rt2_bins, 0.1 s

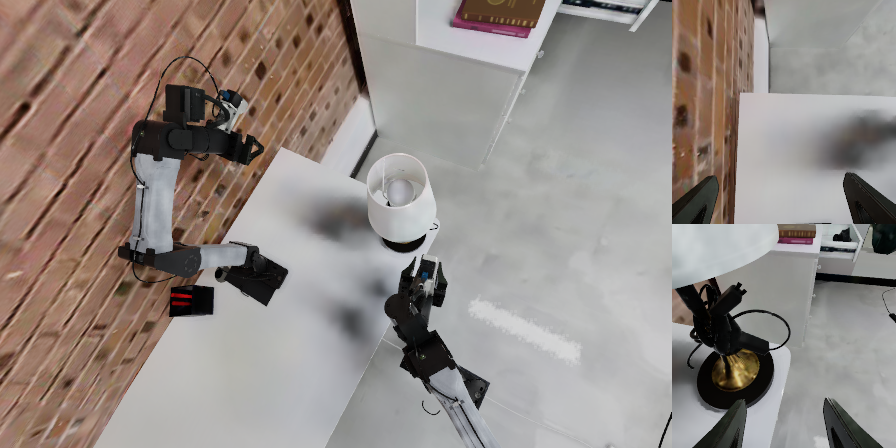R 222 -159 140, 89 21 -40, 22 -98 0, 56. L 276 357 303, 47 -1 -88, 1 -100 1, 92. Camera 99 -188 943, 13 33 -93, 47 -85 -24

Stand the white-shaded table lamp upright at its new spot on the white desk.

0 126 133 121 126 125 130 101 128 128 128 128 128 128 0
